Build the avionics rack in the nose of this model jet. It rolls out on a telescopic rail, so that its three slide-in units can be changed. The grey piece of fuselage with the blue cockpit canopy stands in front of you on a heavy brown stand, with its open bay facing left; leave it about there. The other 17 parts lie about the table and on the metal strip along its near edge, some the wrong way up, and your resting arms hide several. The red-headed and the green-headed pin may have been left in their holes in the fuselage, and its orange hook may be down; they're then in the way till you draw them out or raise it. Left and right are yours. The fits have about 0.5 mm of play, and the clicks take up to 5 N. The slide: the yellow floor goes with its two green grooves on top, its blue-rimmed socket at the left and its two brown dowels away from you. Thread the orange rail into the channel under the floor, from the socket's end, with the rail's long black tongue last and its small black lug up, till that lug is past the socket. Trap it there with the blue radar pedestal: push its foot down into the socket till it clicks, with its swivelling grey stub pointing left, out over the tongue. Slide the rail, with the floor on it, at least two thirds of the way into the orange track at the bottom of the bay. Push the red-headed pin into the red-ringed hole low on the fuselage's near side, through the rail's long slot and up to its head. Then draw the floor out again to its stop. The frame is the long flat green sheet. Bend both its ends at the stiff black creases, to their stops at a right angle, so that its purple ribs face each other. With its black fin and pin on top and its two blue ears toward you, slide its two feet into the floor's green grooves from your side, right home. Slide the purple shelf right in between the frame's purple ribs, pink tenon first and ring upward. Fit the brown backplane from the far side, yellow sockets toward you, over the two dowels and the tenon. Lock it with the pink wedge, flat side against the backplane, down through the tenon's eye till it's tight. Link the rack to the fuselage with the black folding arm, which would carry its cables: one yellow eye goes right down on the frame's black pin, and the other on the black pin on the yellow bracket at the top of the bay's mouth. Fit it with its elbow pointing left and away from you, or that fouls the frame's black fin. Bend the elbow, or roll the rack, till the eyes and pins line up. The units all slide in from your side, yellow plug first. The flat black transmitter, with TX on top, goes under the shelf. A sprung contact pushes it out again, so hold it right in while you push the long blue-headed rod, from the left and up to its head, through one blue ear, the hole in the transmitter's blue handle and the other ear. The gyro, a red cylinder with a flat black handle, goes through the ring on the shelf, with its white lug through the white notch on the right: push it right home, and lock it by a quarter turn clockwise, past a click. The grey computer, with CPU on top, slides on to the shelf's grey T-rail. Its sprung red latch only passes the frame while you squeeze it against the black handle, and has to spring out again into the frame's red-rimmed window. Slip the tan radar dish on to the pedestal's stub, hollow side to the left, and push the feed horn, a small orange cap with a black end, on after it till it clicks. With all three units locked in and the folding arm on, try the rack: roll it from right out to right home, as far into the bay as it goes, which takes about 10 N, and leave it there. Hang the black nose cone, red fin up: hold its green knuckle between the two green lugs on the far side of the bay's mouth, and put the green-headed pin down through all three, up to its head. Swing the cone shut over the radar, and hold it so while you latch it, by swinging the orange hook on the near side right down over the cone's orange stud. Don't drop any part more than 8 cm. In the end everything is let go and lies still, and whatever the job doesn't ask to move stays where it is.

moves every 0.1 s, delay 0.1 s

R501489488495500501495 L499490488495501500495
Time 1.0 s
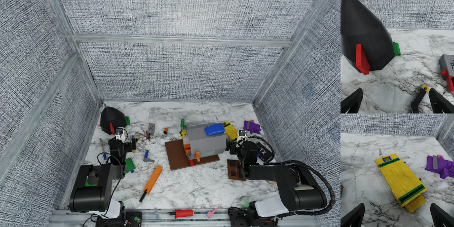C551 R600709370506543590600496495093 L440704369490538592599501511093

R501478476491499501495 L498481476490502499495
R502467467488499502493 L497470466486502499492
R501467464485498502495 L496469463483503499495
R503477462479499502492 L497479461478503499492
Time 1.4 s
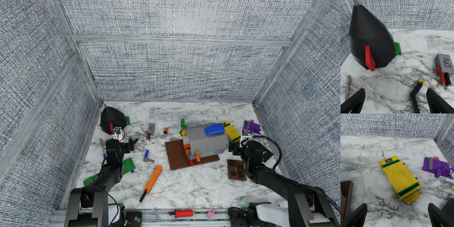C551 R600698364504545589600497497085 L440695362490541591599501510086

R503486457475499502495 L498489457474504499495
R503488454474499503493 L499493453472505498492
R503486452475499503495 L500490451473505498495
R503483451476498502492 L501486451474505498492
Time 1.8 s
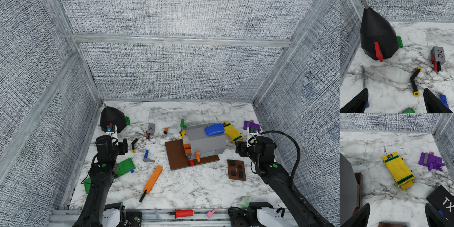C551 R601687354502558582600499498076 L437684352492556582600502509076

R501481450476498502495 L502483450475505498495
R501479450477497502492 L501481449476505498492
R501478450477497503495 L501480448477505498494
R501477449478497503493 L503479448477506497492
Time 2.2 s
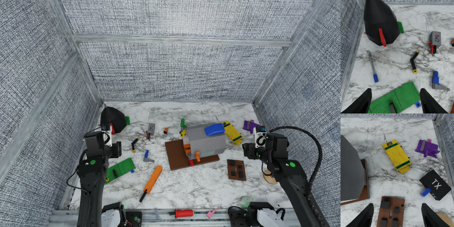C551 R603676341501573569600501498065 L435674339495573568600502506066

R499477449478497503495 L504479448477506497495
R497489460482497502500 L506489460482505497500
R497499472487498502500 L507500472486504497500
R497507481491498501500 L508507481491504497500
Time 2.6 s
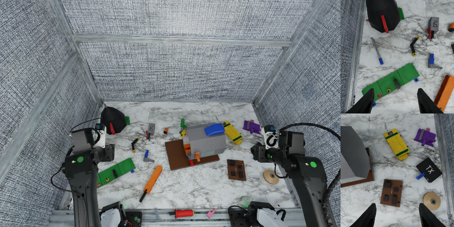C551 R603667332499580560600502499061 L435667330497582558600502503061

R499505489494499501500 L505503489495502498500
R499501494497499500500 L503499494498502499500
R500500496 L502498496
R500498497 L502497498
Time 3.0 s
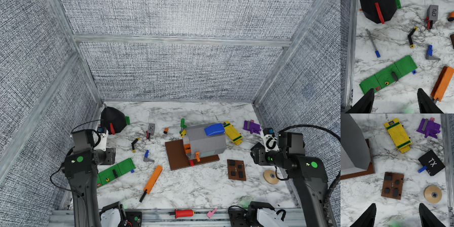C551 R603669329498584555600503500061 L436669327499585552600500501061

R500497499 L501496499
R500497500 L500497500
R500498501
hold
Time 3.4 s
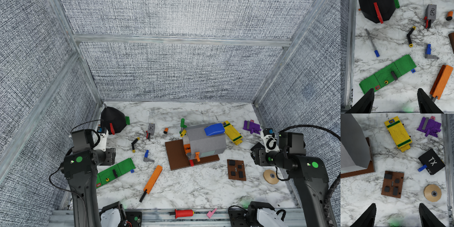C551 R603669328498584554600503500061 L436668326500585552600500500061

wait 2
R475497500499486501500
R450495499498472501500
R429494497497461502500
R423496494497458502500
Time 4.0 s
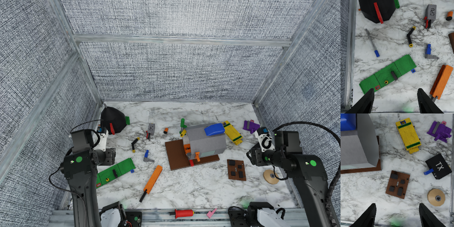C551 R594668328488584553598503517061 L436668326500585552600500500061

R425497493496458502500
R426496493497458502500
R425495494497457502500
R424495493497456503500
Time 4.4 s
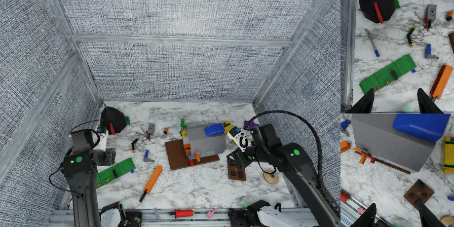C551 R570666327466586537580506560061 L436668326500585552600500500061

R425499495498455502500
R426501496499454502500
R427510499500453501500
R428517500501453501500
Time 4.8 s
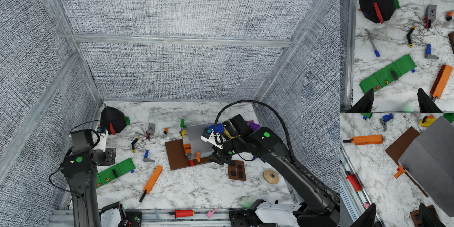C551 R547667327454588514545510589061 L436668326500585552600500500061

R429525498501452502495
R430529496501451503495
R430534491501451505500
R432538487500451506500
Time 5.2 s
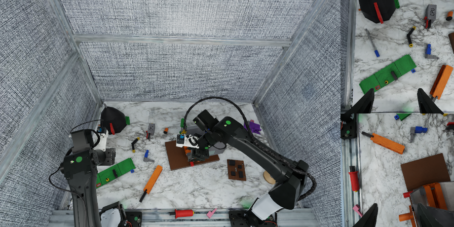C551 R525676329454588491501511599056 L436668326500585552600500500061

R436544479499452508500
R439547475498453509500
R446552469497455510500
R449553466496457511500
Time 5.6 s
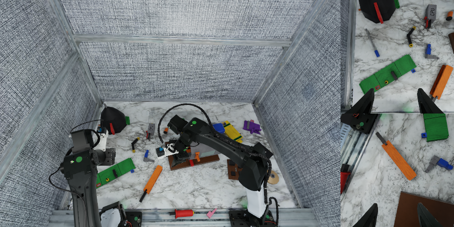C551 R501694327459585468450509586056 L436668326500585552600500500061

R456556462495459512500
R459557460494460512500
R469549462494466511500
R477539466494472509500
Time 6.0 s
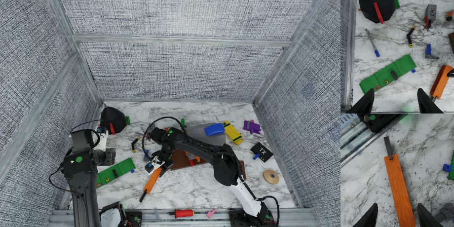C551 R488711320465581453423503564056 L436668326500585552600500500061

R492520473494482505500
R499506481495489502500
R505500484494494499500
R506500485494497498500
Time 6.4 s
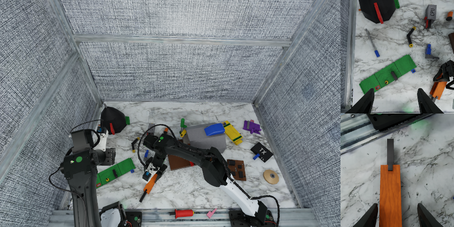C551 R482717317467579448413495548056 L436668326500585552600500500061

R508504485493498496500
R509506485493499495500
R508506486494499495500
R507507488495499496500
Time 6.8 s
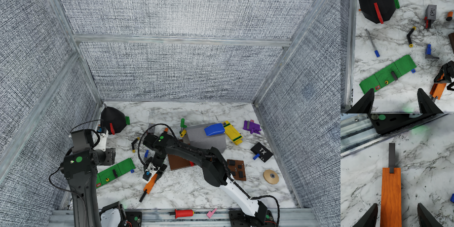C551 R483717315468577445412497548056 L436668326500585552600500500061

R504506492497499497500
R502504496
R501502500
hold
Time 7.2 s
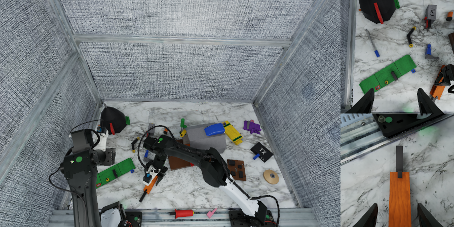C551 R484719312471576442412502547056 L436668326500585552600500500061

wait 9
R497501499
R495504497
R494507495
R492509494501501501500
R493509494
R494508494
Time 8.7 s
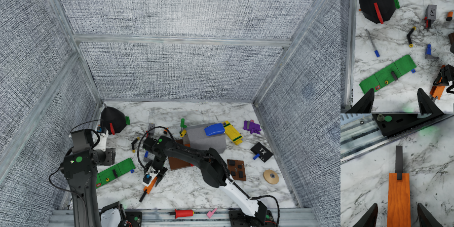C551 R483720312471576442411501546056 L436668326500585552600500500061

R493505495
R494506495
R494505495
R493506494
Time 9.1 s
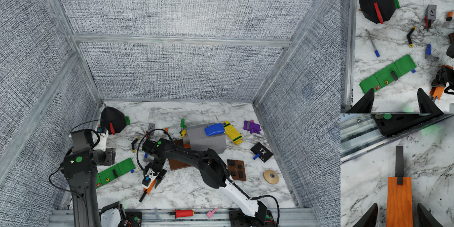C551 R482722310470576443411500546056 L436668326500585552600500500061

R494506495
R495505496
R496503497
R498503498500501500460
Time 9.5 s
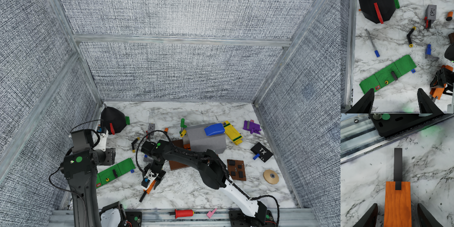C551 R481723309470576443411499546056 L436668326500585552600500500061

R498503498500501500460
R498502498500501500463
R498502498500501500471
R499502498500501500471
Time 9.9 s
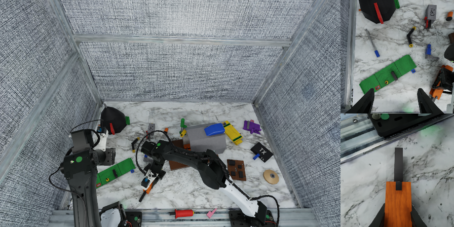C551 R481723309469576443412500547030 L436668326500585552600500500061

R499502498500500500471
R499502498
R499502498
R499502498
